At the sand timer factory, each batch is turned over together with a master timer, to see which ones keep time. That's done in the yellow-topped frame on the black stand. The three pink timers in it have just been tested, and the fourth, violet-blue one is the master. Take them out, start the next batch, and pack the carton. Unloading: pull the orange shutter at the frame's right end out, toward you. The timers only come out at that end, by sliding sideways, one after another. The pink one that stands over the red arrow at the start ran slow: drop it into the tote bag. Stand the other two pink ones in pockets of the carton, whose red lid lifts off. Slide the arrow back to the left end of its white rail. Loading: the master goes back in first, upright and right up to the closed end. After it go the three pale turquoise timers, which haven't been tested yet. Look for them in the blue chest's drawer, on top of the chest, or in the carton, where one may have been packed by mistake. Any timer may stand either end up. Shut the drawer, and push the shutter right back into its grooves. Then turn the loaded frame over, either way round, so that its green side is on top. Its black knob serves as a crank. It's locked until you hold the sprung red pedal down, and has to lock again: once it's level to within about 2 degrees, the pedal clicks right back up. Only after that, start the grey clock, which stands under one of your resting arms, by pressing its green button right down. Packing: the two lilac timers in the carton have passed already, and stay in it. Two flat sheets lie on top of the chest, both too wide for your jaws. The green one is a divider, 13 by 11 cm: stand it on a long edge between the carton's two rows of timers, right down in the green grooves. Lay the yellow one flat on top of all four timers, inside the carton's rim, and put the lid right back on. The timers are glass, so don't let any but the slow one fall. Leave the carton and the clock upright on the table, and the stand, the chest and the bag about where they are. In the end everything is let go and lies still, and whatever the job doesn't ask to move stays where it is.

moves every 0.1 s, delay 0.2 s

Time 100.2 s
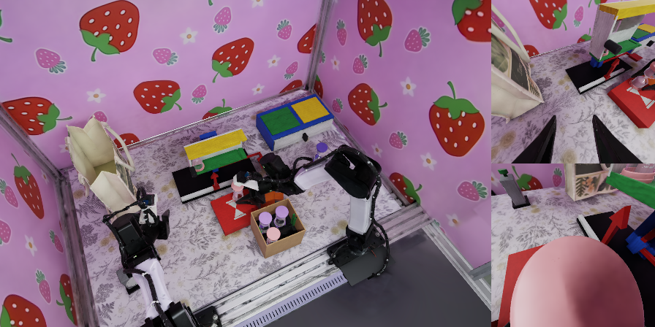C556 R491758387414550492491501600051 L431734362508550586600500491050

R515496498498499498500
R529493494496497496500
R537491492495496495500
R539476491494496496500
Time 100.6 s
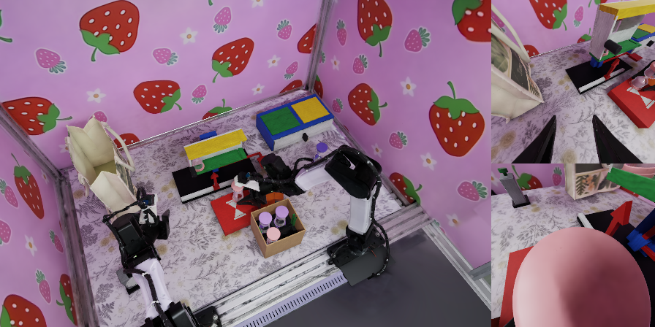C556 R493758387414551492492502600051 L431734362508550586600500491050

R540466489492496497500
R536453490491496498500
R531446490490497499500
R523439493489499500492
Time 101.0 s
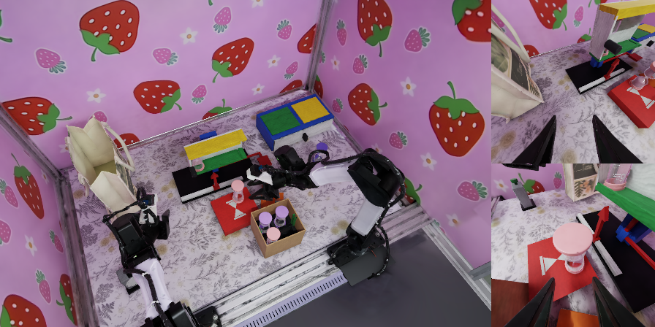C556 R504748388414551491493505600051 L431734362508550586600500491050

R518434496489502501492
R509431501490508503492
R501430504491514505500
R483440505493519507500
